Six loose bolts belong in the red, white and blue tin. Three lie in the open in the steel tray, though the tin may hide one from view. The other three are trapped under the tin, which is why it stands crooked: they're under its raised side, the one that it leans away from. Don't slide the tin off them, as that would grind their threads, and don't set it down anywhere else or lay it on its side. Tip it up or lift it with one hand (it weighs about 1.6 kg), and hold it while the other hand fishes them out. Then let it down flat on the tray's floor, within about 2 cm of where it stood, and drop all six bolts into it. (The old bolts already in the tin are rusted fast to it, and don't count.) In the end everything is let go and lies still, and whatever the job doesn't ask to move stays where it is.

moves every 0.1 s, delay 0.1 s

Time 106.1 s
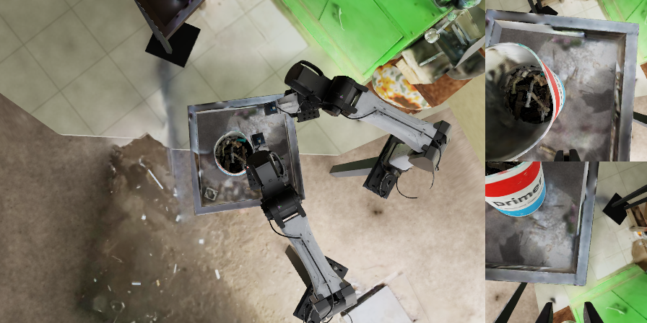C587 R534806304458591502476487596026 L515809268486588546596502527006

R499500498 L465491507
R499500498 L468498507
R499500497 L476507506
R499500497 L485511504
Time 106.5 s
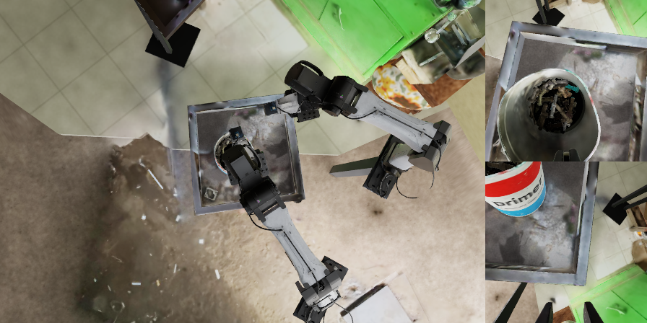C587 R534806303458591502476487596026 L502808271485588545596502529006

R499500497 L491511504502502500495
R499500498 L491509505503502500495
R499500498 L490509506504502500495
R499500498 L491504506504501501495
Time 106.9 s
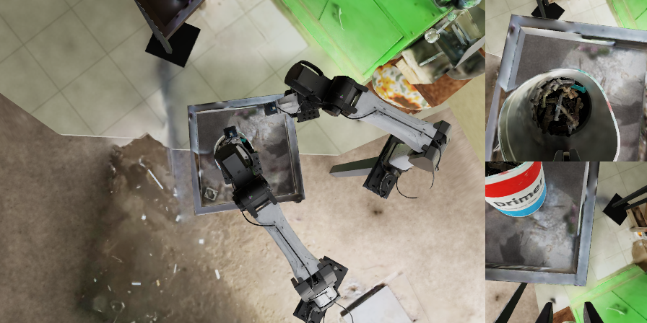C587 R534806303458591501476487596026 L500813271487589544596501528006

R499500498 L493504505504501501495
R499500498 L495504505503502501495
L495505505503502500495
L495505505503501501495
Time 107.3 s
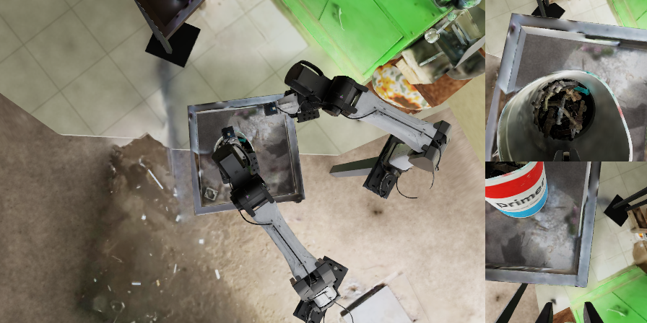C587 R534806303457590500476488596026 L499815272486589544596501528006

L495507505503501500495
L496506504503501500495
L496501504503501501495
L496498504503501501495
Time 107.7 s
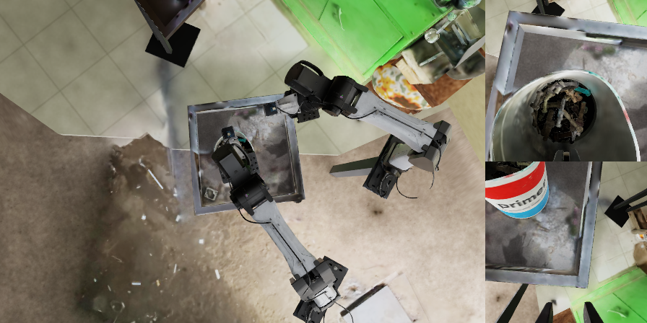C587 R533806303457590500475488596026 L499818272487589544596501527006

L496497504503501501495
L496496503503501501495
L496496503503501500495
L496497503503501500495
L496497503503501500495
L496497503503501500495
L496497503503501500495
L497497503503501500495
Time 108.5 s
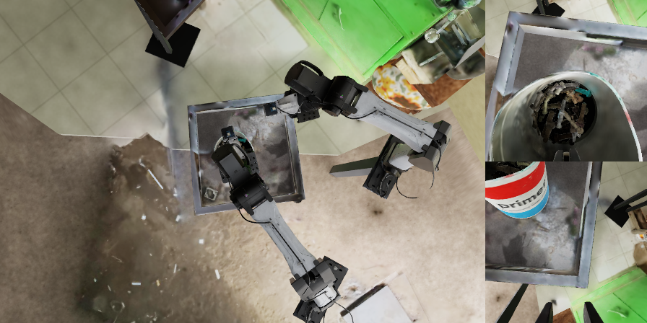C587 R533806303457590500475488596026 L498818272487589544596501527006

L497497503
L498498503
L499498502
L499498502
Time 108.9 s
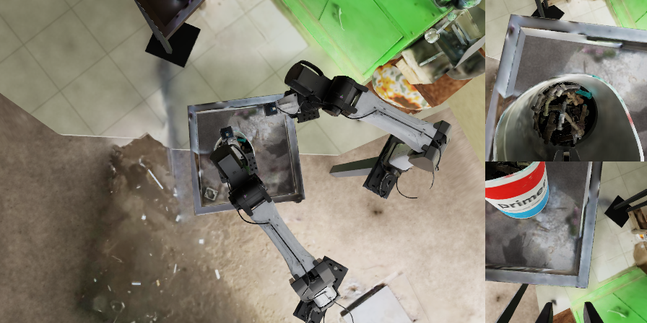C587 R533806303457590500475488596026 L498818273487588546596500527006

L499498502
L499498502
L499498502
L499498502
L499498501
L499499501
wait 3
R501499500 L499498500500500501521
R501498500 L500497500500500501521
R500498500 L500487500500500500534
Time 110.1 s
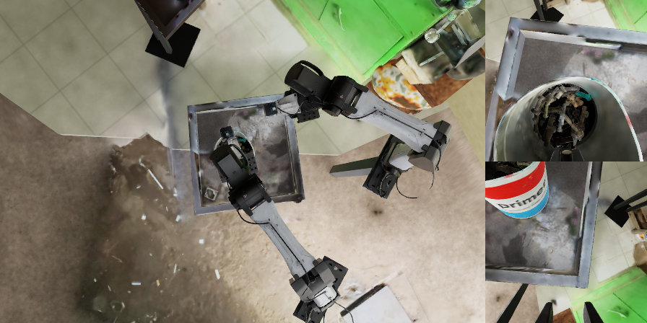C587 R534806303457590500475488596026 L498817273487588547596500527018

R500498500 L500477499500500500520
R499499491499500500507 L498467494500500501510
R498500482498500500507 L499466486
R498508471497500500500 L497475473496499499500
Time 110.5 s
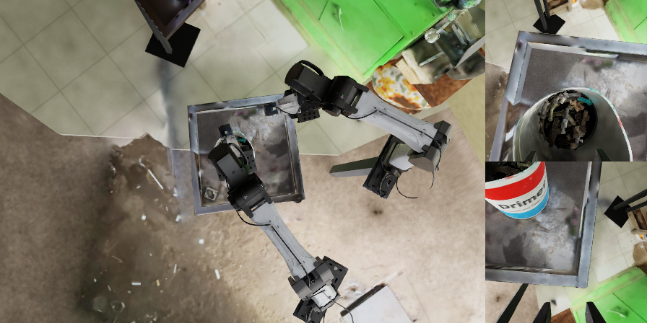C587 R533805302457590500475488596031 L496810274485586549596502527045

R498515462496500500500 L496485464494499499500
R499519462496502501500 L496490459494500499500
R497517464496503503500 L498491455495500500500
R494516466497504504500 L501489451497501502500
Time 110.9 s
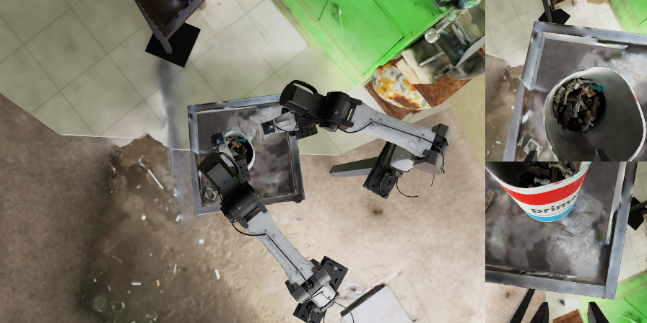C587 R533811290460591493471494595032 L491807266485588545596502529045

R492516466497504504500 L503488449497501503500
R491516465497504504500 L502487450498501504500
R491516466497505504500 L501489453499501505500
R491516466497505505500 L501493454499502504500
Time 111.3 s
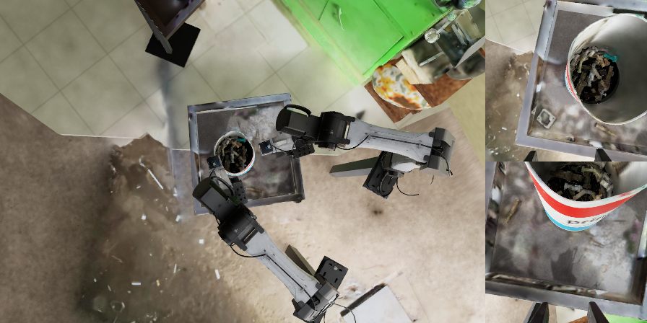C587 R532818277460591489469498595032 L490807250483590541595504530045

R489518468497505505500 L501493457499502504500
R488520469497505505500 L501492462500502505500
R486521470496505505500 L502493464500502505500
R487518478497505504500 L504492473500502504500
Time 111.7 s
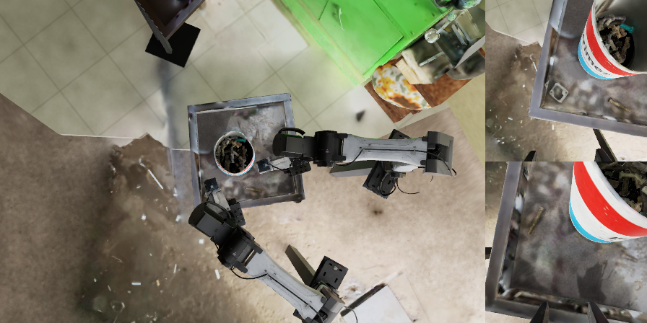C587 R530825264460590485469501595032 L488808236481591538595507531045

R482519478496504503500 L504492479501502504500
R478521476496504502500 L504493484501502503500
R476524471495503502500 L506496484500502503500
R482518479496503502500 L505493488501502503500
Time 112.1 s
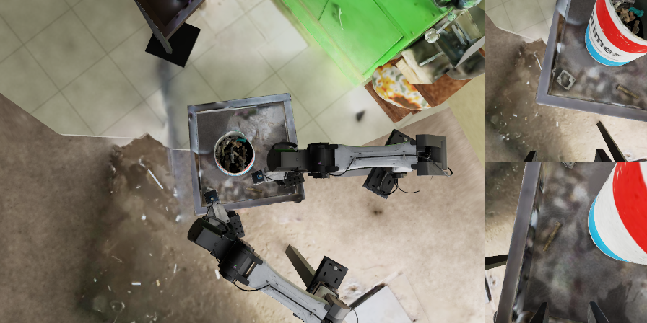C587 R526831256459589482469505595032 L487809229480590537595509530045

R482517486497504503500 L506492492
R482517491497504503500 L506491496
R483521491498503502500 L507491498
R486521491498502501500 L507492498
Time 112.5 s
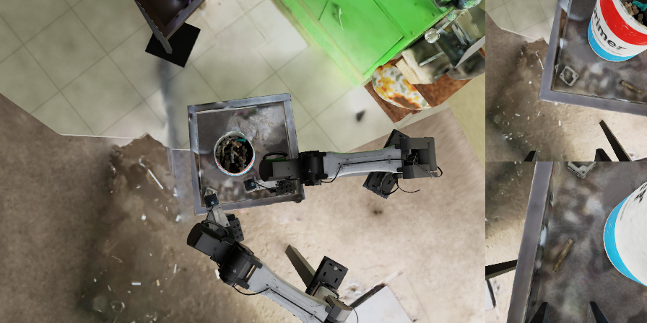C587 R521836251458589480470507595032 L486809227479590537595510529045

R488516492498502501500 L507491497
R490511494498502502500 L507492497
R492510495498502502500 L507492497
R493509495499502502500 L507491497
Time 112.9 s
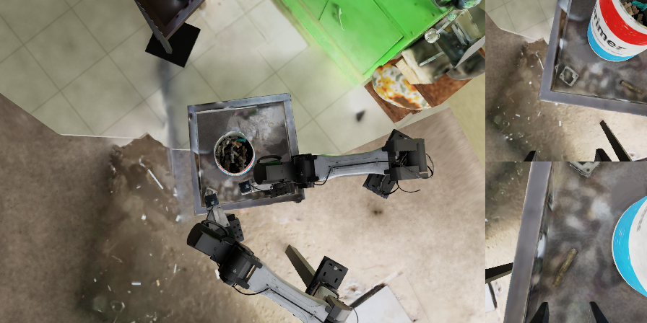C587 R518841249459589479470508595032 L486809227479590538595510529045

R494510495 L507491497
R496513496 L507491497
R496514497 L507491497
R497512498 L507491497
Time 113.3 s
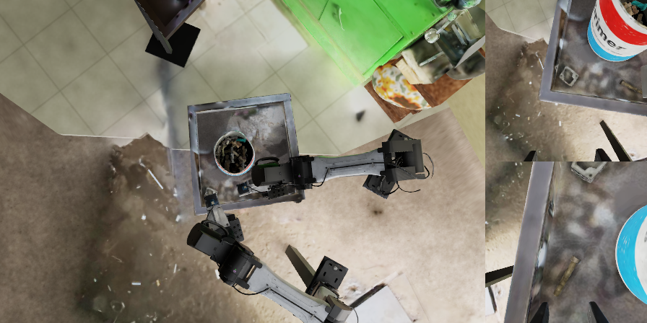C587 R516843248458588479470508595032 L487809227479590538595510529045

R499510499 L507492497
R501508499 L505496498
R501507500 L503501499
R502507500 L502504499
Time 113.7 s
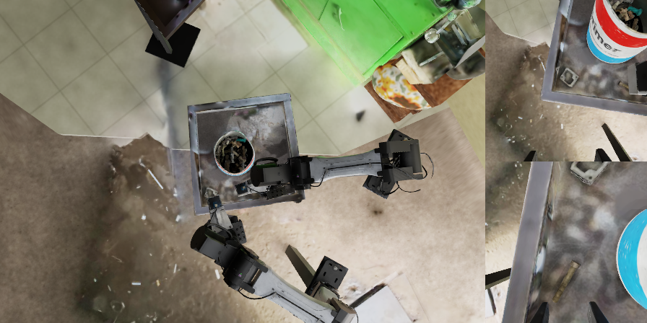C587 R515844248457588479470508595032 L488806227477589540595512529045

R502507500 L502504499
R502507500 L502504499
R502507500 L502504499
R502507500 L502504499
R501506500 L502503500
R500503500 L501503500
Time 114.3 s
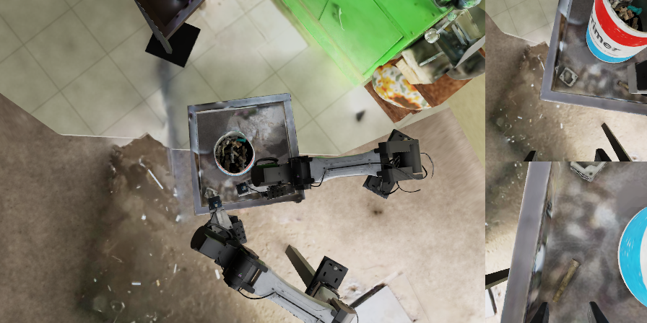C587 R516845248457588479471509595032 L488806227477589539595512529045

L501502500
L501502500
L501502500
R500502500 L501502500
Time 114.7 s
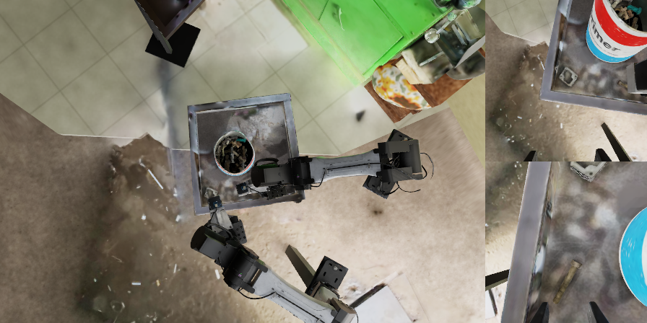C587 R516845247457588479471509595032 L488806227477589539595512529045

L501502500
L501502500
hold
hold
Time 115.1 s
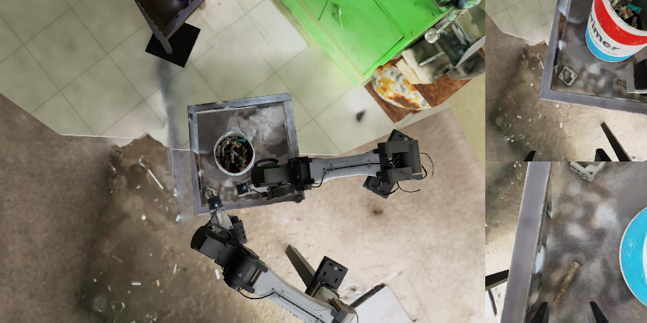C587 R516846247457588479472509596032 L488806227478589539595511529045

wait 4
R494505497499500502500
R488510494498501504500
R487516493498501503500
R489518493498501503500
R493515496499501502500
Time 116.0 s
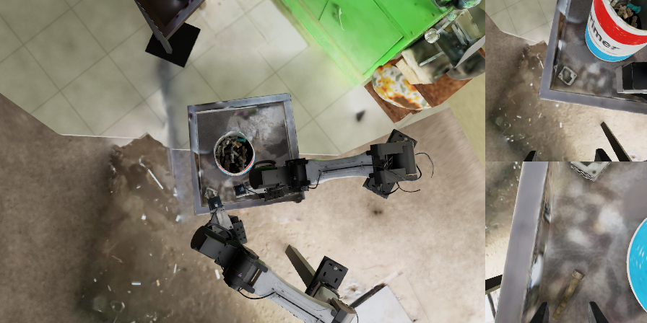C587 R514850246456587479472509596032 L488806227478589539595511529045

R496512498
R498509500500501501500
R499509501500500500500
R501509501
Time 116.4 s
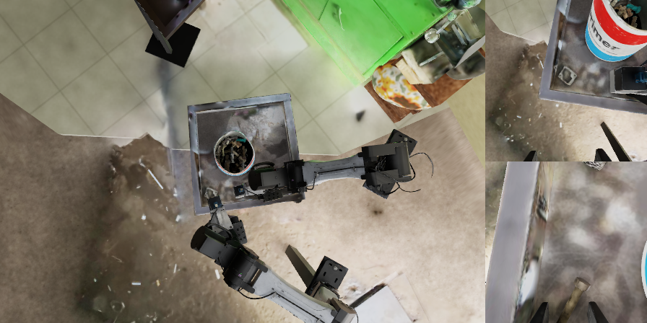C587 R513855245456587479473510596032 L488806227478589539595511529045

R504512501500500498500
R508515502501500496500
R511519502501500494500
R513522503501500493500
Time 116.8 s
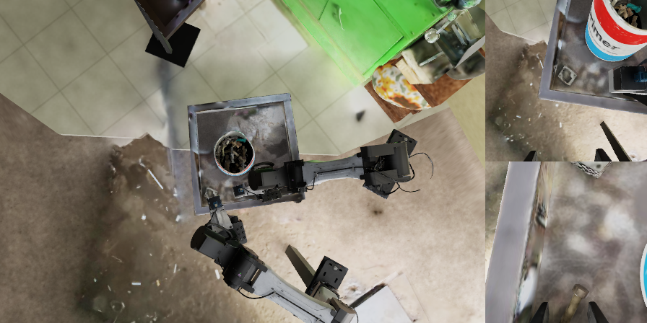C587 R512855245454586479473509596032 L488807227478589539595511529045

R516525504501500492500
R517525504501500491468
R518526503501500491468
R519525503501500490488
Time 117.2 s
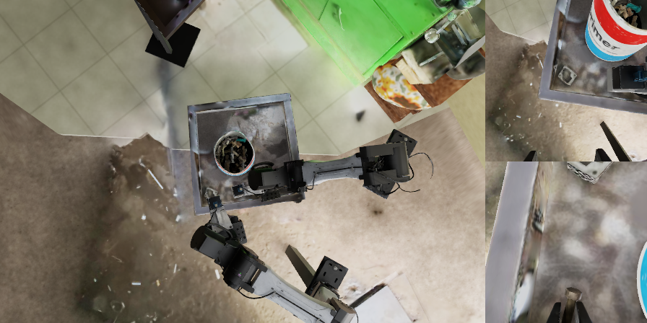C587 R511855245451585479473508596009 L488807227478589539595511529045

R520525502501500489495
R520526502501500489495
R520526502501500489495
R517502502501500491495
R513477501501500493495
R517454502501501493495
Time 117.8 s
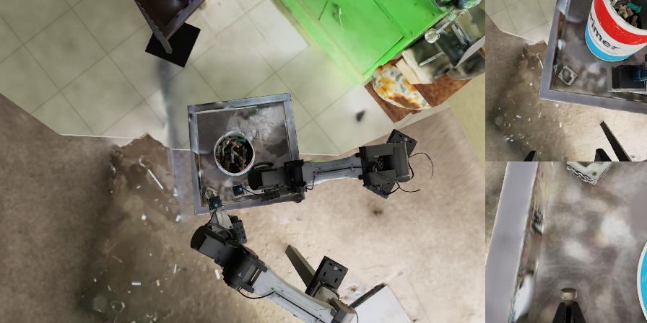C587 R511855245452585479473509596006 L488807227478589539595511529045

R518431504502502495495
R515413505503504500495
R515409507504506501495
R514418511505507498495
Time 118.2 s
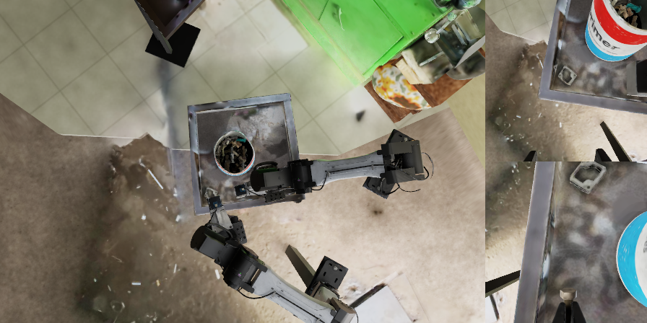C587 R514837246454587481475508597006 L488807227478589539595511529045

R512428516506509495495
R502442525506509494495
R494453531506510493495
R488469535505508491495
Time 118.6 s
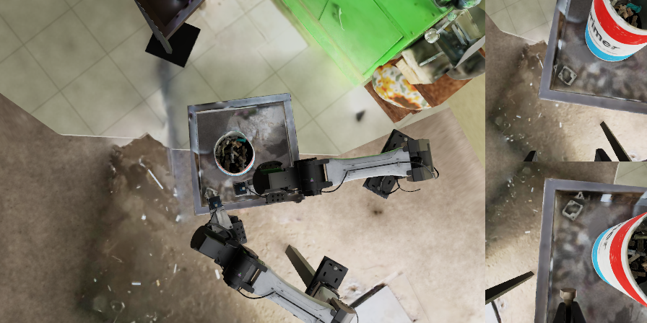C587 R512813248450586487481504598006 L488807227478589539595511529045

R486481538505508490495
R488484537505506491495
R497487524504503493495
R496492526504502494495
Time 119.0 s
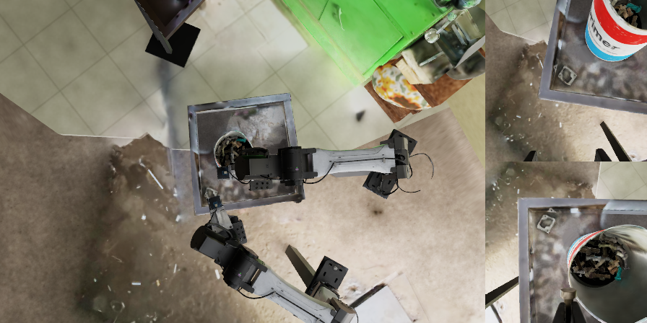C587 R503806258454589495491501600006 L488807227478589539595511529045

R494498530504502494495
R490500530504502495495
R494510526503502495495
R500515517503500496495
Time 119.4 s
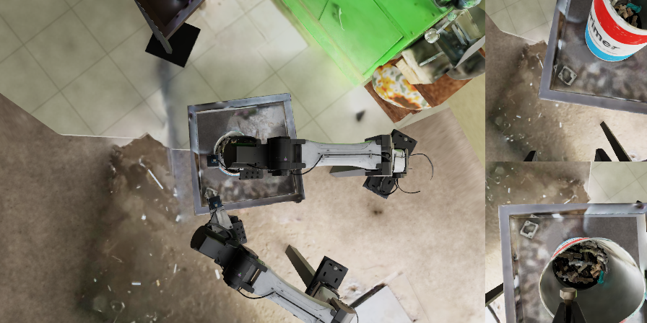C587 R499806266457590499495499600006 L488807227478589539595511529045

R502515512502499497495
R500515510502499498495
R497510512
R496504510
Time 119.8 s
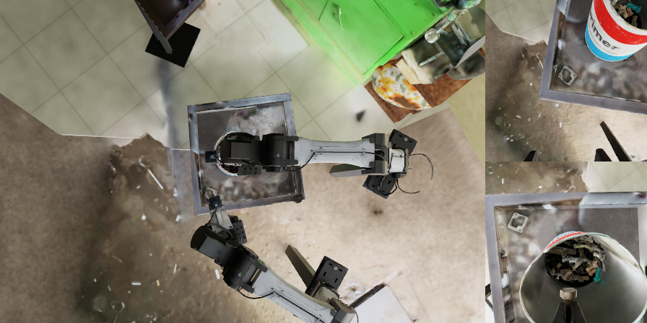C587 R499812268462592500495498600006 L488807227478589539595511529045

R497504508
R498505506
R499507506502499500495
R499505506
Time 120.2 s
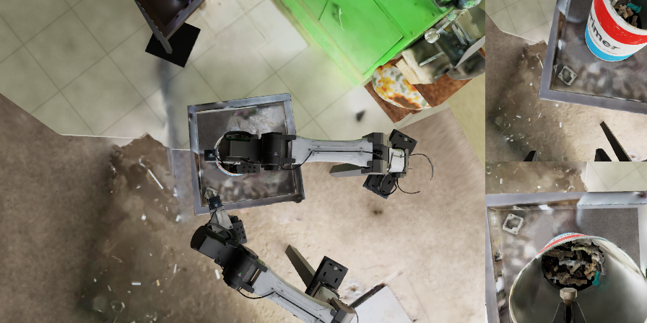C587 R498815269462593500495498600006 L488807227478589539595511529045

R498503506
R499503506
R500501506
R499497506
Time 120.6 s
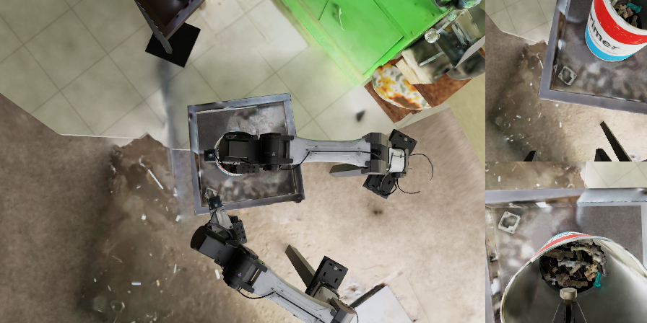C587 R498818270463593500495498600006 L488807227478589539595511529045

R499494506
R500494505
R500494506
R500494506
R501494506
R501494505
R501494506
R501494505
R501494505
R501494505
R501494506
R501494506
R501494505
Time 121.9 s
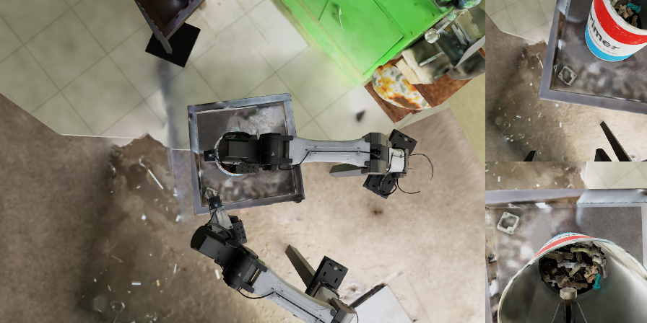C587 R498818270462593501495497600006 L488807227478589539595511529045

R501494504
R501494504
R501494504
R501494504
R501494503
R501494502
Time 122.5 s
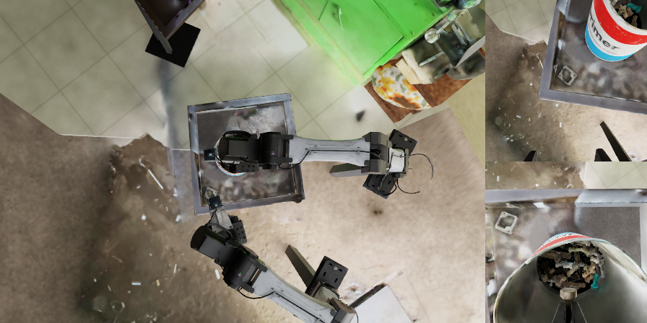C587 R498818271462593501495497600006 L488807227478589539595511529045

R500495501
R500495500
R500495500
R500495500
R500494500500501500521
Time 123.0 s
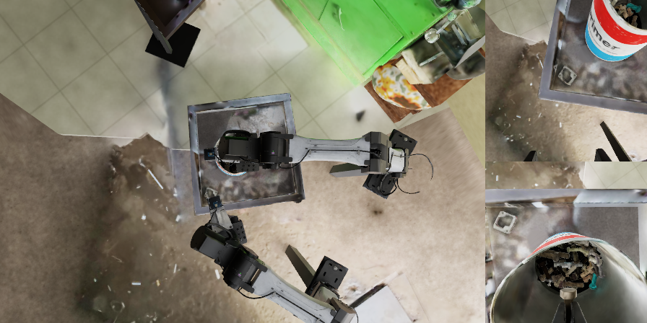C587 R498818271462593501494496600006 L488807227478589539595511529045

R500493500500501500521
R500483500500500501535
R501477500499500500520
R506467503499500500510
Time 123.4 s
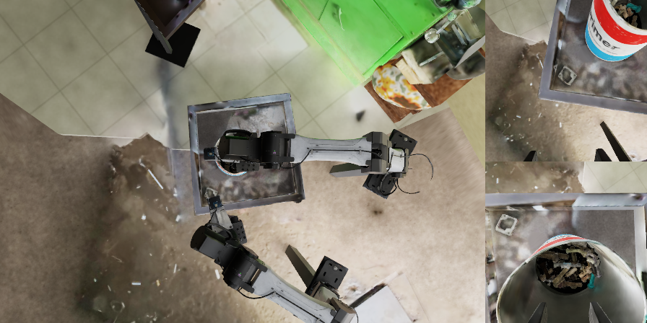C587 R498814271460592502495496600040 L488807227478589539595511529045

R511463507499500500500
R523482515499500497500
R533499522499500495500
R533508520499499494500
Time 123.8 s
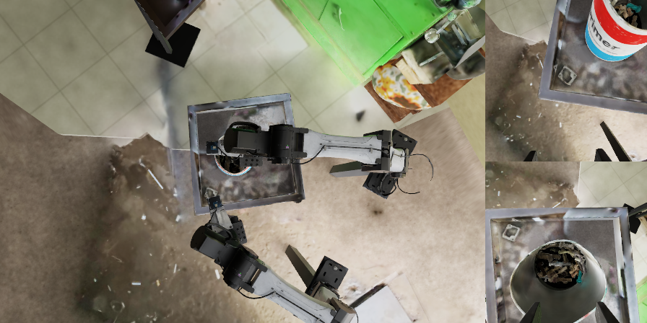C587 R500802275456590503496495600044 L488807227478589539595511529045

R532504520498498497500
R528500519498497501500
R530503521498497501500
R529502524498497503500
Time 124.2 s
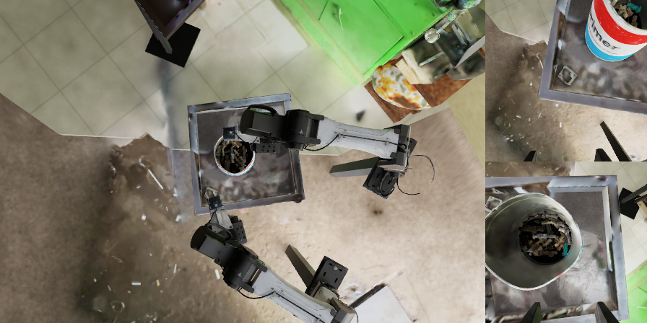C587 R512804284461592503497495600044 L488807227478589539595511529045

R527502524498497503500
R526504523498496503500
R514503512498496503500
R512504510498495503500
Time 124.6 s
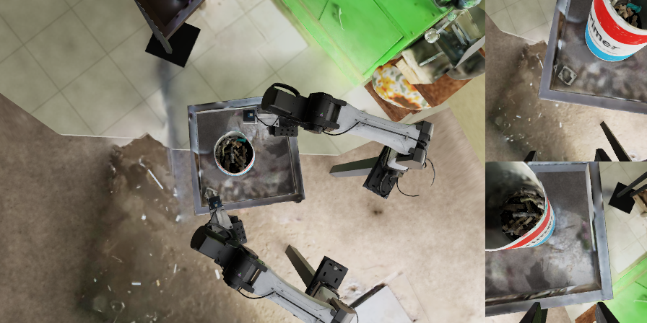C587 R523804294460592504499495600044 L488807227478589539595511529045

R511504508498495503500
R514505509497496502500
R513503510498497502500
R509502507498497502500
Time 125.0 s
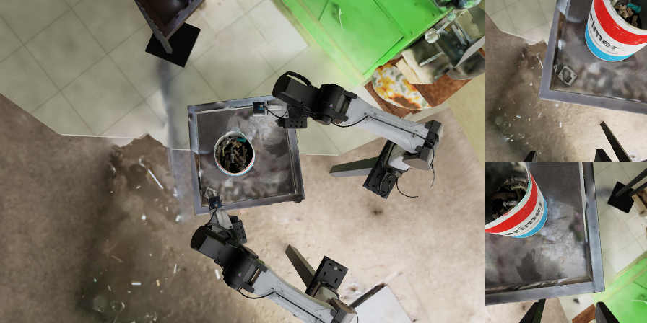C587 R528805299459591503497496600044 L488807227478589539595511529045

R506503501498496502500
R504504500497497501500
R504504500497497501500
R504504500497498501500
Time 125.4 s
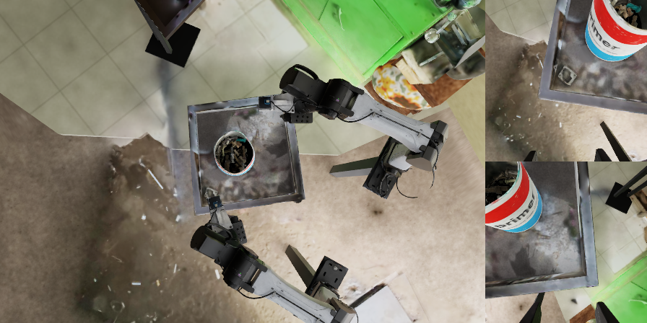C587 R531805302458591503496495600044 L488807227478589539595511529045

R505505500497498501500
R505505500497498501500
R503504499498498502500
R501503498498498502500
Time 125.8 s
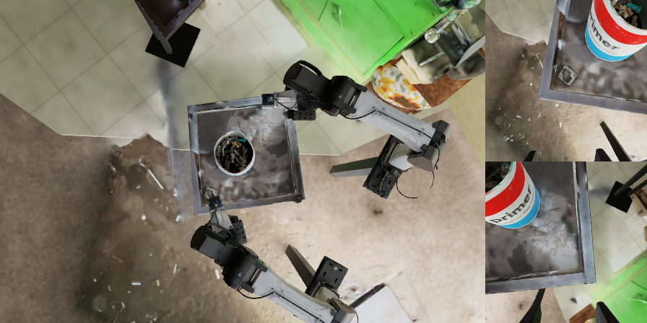C587 R533806304458591502496496600044 L488807227478589539595511529045

R499502496498498501500
R498501496497498501500
R498502496497499501500
R498502496497499501500
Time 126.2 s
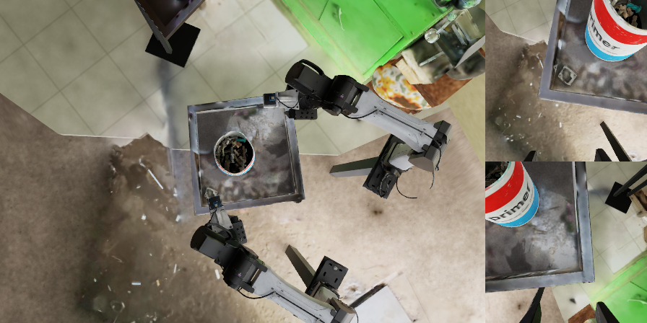C587 R534806304458591502495496600044 L488807227478589539595511529045

R498502496
R498502496
R498502496
R498502496
R498502496
R498502496
R499502497
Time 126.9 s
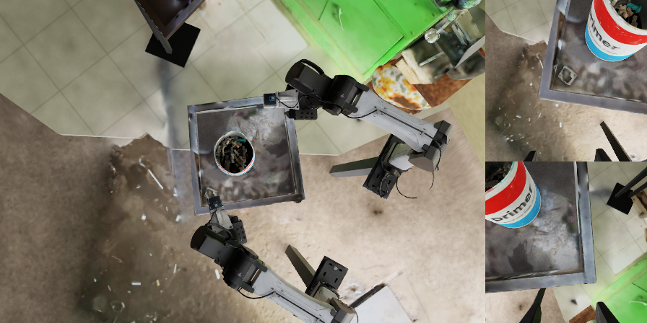C587 R534806304457590501495497600044 L488807227478589539595511529045

R499502498
R499503499
R500503499
R500503499
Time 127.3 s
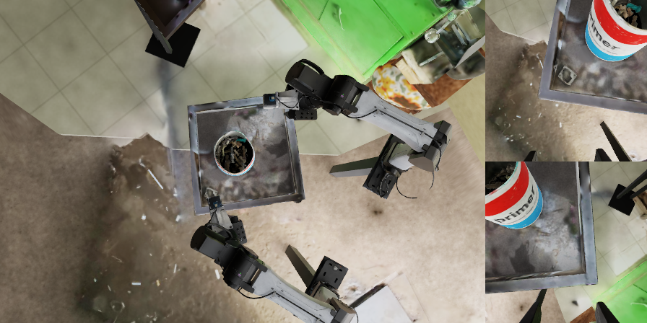C587 R533806303456590500495497600044 L488807227478589539595511529045

R500503499
R500502499
R500502499
R500502499
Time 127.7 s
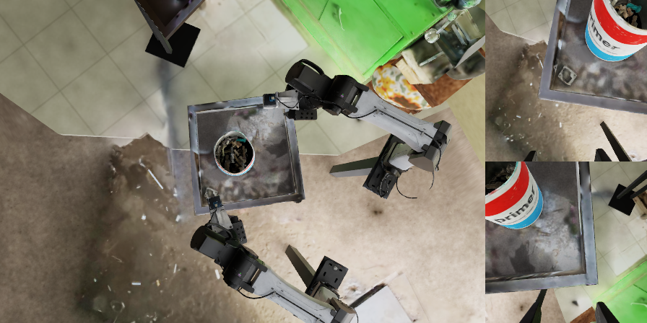C587 R533806303457590500495498600044 L488807227478589539595511529045

R500502499
R500502499
R500502499
hold
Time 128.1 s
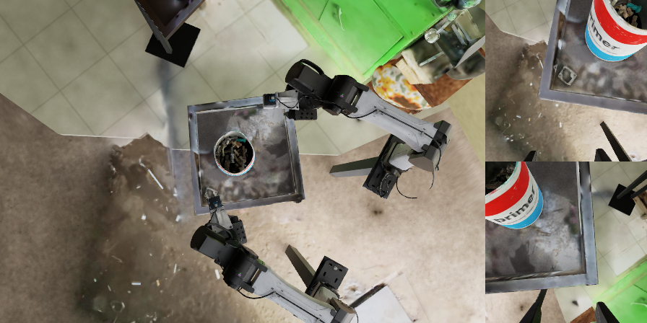C587 R534806303457590500495498600044 L488807227478589539595511529045

hold
hold
hold
